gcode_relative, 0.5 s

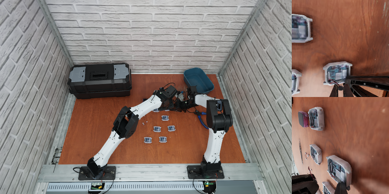R 401 -147 22, 9 76 -65, 4 -65 -76, 0. L 406 -115 49, 33 -25 -91, 9 -95 30, 6. Camera -148 50 987, 56 -2 -83, -1 -100 1

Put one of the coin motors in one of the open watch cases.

T1 G91 G1 X0.0 Y-0.4 Z-0.2 A0.0 B0.0 C0.0 S0.3
T2 G91 G1 X1.4 Y-0.8 Z-2.1 A-0.1 B-0.2 C0.0 S1.9
